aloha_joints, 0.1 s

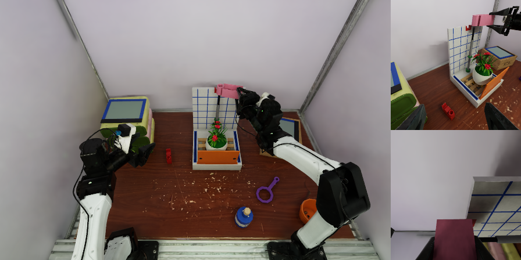R joints 22 96 72 28 2 89, 505 -107 347, 94 35 0, 0 1 -100, 39. L joints 14 50 43 -9 48 12, 304 248 307, 79 -58 -21, -59 -81 0, 72. Camera -117 54 883, 63 2 -78, 1 -100 -1
[0.239, 0.879, 0.755, -0.155, 0.838, 0.212, 0.81, 0.384, 1.682, 1.250, 0.497, 0.032, 1.549, 0.45]

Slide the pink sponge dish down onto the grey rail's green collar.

[0.239, 0.879, 0.755, -0.155, 0.838, 0.212, 0.81, 0.384, 1.702, 1.208, 0.547, 0.031, 1.550, 0.31]
